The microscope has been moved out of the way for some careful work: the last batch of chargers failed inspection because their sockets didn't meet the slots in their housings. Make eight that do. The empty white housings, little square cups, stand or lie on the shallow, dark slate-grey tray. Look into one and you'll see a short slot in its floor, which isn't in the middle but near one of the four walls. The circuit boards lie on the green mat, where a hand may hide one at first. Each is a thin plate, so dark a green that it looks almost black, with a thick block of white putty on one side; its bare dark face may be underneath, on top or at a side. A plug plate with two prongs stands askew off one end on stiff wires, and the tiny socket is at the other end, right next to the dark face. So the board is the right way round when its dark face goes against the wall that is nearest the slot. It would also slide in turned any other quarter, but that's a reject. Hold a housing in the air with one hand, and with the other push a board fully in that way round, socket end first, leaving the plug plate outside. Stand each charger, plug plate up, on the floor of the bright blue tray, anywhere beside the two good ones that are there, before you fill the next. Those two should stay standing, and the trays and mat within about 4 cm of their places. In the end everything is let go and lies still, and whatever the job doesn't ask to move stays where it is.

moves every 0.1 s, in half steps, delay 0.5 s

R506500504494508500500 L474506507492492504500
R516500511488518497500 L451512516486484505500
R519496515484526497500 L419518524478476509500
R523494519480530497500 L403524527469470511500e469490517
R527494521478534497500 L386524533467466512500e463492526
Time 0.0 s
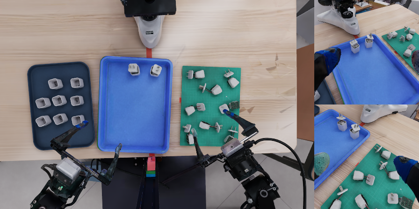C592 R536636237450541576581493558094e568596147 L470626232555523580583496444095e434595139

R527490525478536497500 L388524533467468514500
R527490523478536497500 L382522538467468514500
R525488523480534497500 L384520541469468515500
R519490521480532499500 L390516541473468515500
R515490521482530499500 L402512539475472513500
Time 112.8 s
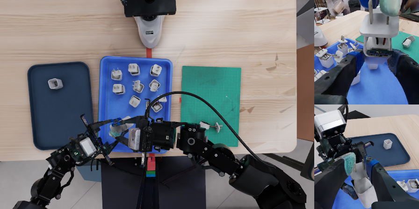C592 R472630232403524507508502600016e567604199 L481645234586505551551500414031e424603169

R506506504
R506506504
R506504504
R506504504
R504504504
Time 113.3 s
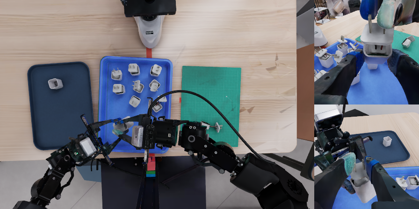C592 R473632233403524507507502600016e567603200 L481645234586505551551500414031e424603169

R504502504
R504502504
R504502502
R502502502
R502502502
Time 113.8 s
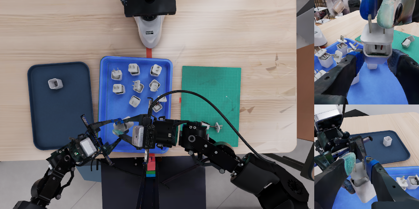C592 R474632233403524507507503600016e567603200 L481645234586505551551500414031e424603169

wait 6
R500502502500500500514
R502502502500500500513
R500502500498500500511
R494492496
R494494496
R494494496
R502486496
R510480496
R520470497 L512510495498504506490
R524462499 L522518491496508510490
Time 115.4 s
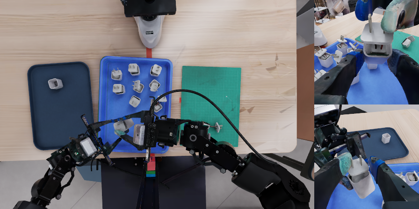C592 R475633233404526508509503600027e568602200 L481645234586505551551500414031e424603169

R546470494502514502500 L535528486493512516490
R567482485500528504500 L543534484493514520490e501502518
R592512470494540504500 L555544481491518522490e507508522
R604530461492546504500 L559552479489520525490
R610544461492550502496 L559556483489520527490
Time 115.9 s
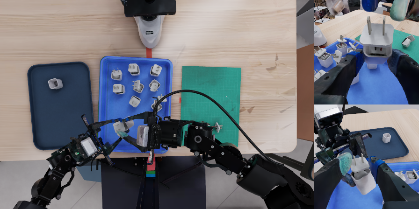C592 R478630233404526507508503600027e572599197 L482646233586508550550500413031e424604170

R608548461492550502500 L561558481489520525490
R606552461494550504495 L551554486491518522490
R608560461492550502500 L541550490491516520490e524516537
R610568461490550500500 L530544493493514518490e518510537
R610568463490550500500 L524538499495512516490
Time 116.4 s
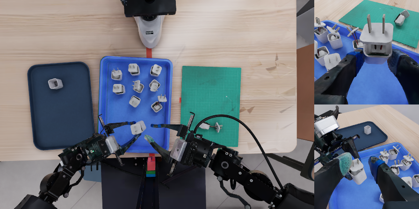C592 R501632229412525541543505590027e584590185 L492659228588532536538501407031e426605174

R608570465492550500495 L516532503498508510490
R604568465492552502495 L514530501498506508490
R600566471494550502500 L512528497498504504490
R593562474496546502500 L512522497
R575554482496538502500e468534460 L508520496
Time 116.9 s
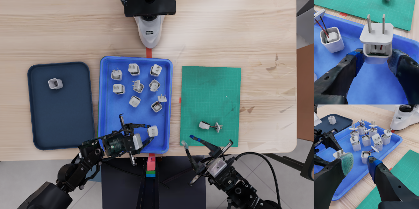C592 R529645222438525574578509562023e587586174 L500671225585548522526499403031e432609179

R561546487496530500500e469530469 L508516498e507500520
R542536496498524500500 L506512500e505498520
R530532503500520500500 L504510500
R512516505500512502500 L502506504
R506502506502506502500 L504502500
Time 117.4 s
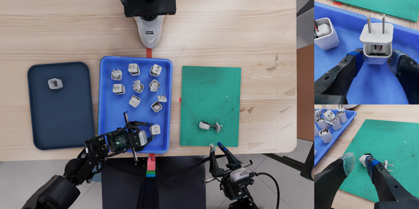C592 R552660216471528591596512526019e582593166 L502677224584551519523499403031e435611183

R502496504 L506502498
L504502498
L504502498
L504502498
L504502498
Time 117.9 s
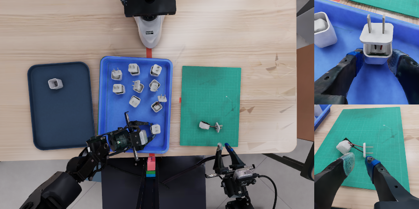C592 R558667215483531594598513514019e577598163 L502679224584551520523499403031e436611185

hold
hold
hold
hold
L500500502500500500514
L500500500500500500514
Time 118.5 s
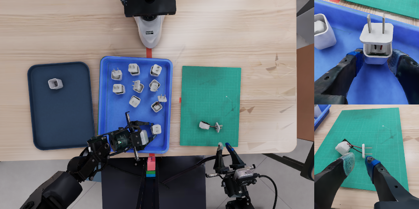C592 R558667215483530594598513513019e577598163 L503679224584551519523499403031e436611185

L498500500500500500512
hold
hold
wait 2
L494492498
L488484497
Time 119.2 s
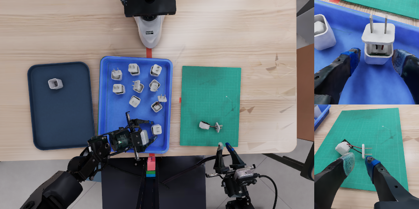C592 R558667215483530594598513513019e577598163 L503679224584551519523499403043e436611185

L476474497
L466470494
L460466492
L458462490
L446464499500484502500
L435468511500470502500e451460472
L415478522498456504500e454458466
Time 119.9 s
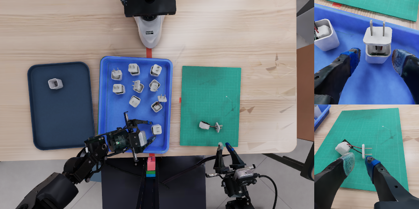C592 R558667215483530594598513513019e577598163 L500675224584550519522500402043e432608183

L400484529496450504500
L392490535496446502500
L392494537498446502500
L396496537498446502505
L400494539498446502505
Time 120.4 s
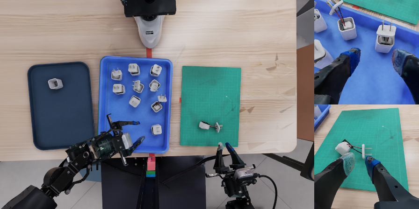C592 R558667215483530594598513513019e577598163 L488666227579550535540500408043e422602178

L400496541498444502500
L400498543498444500500
L400502541498446500500
L398502545498444502500
L400504545498444500500
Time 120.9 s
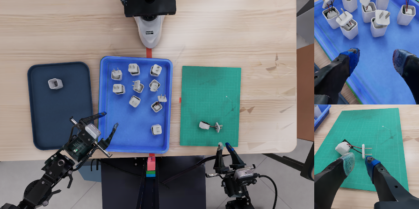C592 R558667215483530594598513513018e577598163 L462663239553551568578500438048e417596171

L408506548500444498500e526532499
L412510548500446498500e532538508
L420506548502450498500
L438510539502460498500
L450506538504466498500
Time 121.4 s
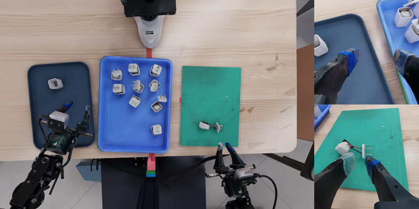C592 R558667215483530594598513513018e577598163 L437662251515552584598501482048e418596170

L467512528502474496500
L477514525502480496500
L489510516502488498500
L498502508502494498500
L500498504
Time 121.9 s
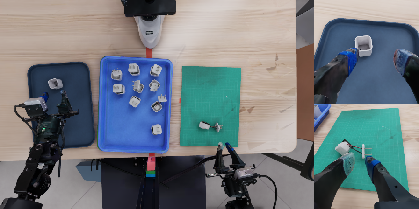C592 R558667215483530594598513513018e577598163 L417665260481552584598502520048e423603173

hold
hold
hold
hold
hold
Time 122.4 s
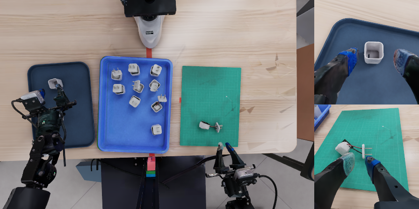C592 R558667215483530594598513513018e576598163 L414668263475552582596501528048e427606177

hold
R497518516498500496500 L500518506
R495534530496500494500 L500538510
R494540536 L502548510
R497536530 L507546512
R497530520 L505534512
R497524514 L505524512
R498516506 L506514510500502498495
R498512502 L506510506500502500495
R498508500 L506504504500502500488
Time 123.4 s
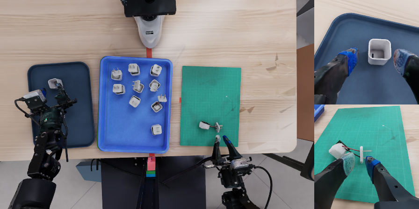C592 R557672222485530594599511512018e573603166 L412675264473551582595501531048e431608182

R500506498 L506504502500502500490
R498504496 L504502500500502500495
R498504496 L504502500
R498502496 L504502500
R498502496 L504502500
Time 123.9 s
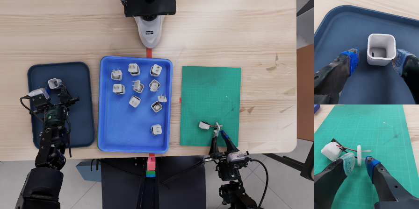C592 R557675224486530594599511512018e569606168 L412679265473551582595500531040e435610187

R500502498500498498482 L502500500500502500465
R500502498500498498482 L502500500500500500465
R500502500500500500494 L500500498500500500470
L500500498500500500470
L498500498500500500470
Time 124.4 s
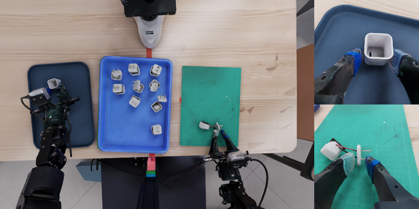C592 R557676224485531594599511512018e569606168 L413679266474551582595500531035e436610188

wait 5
R496482502500498498497 L510482498500504502490
R492462504502496498497 L520464497500506502490
R483438511508488492497 L545452490502522504490
R475432511513482485497 L557452481500532508490
R457418522519476481497 L579452476499542512490
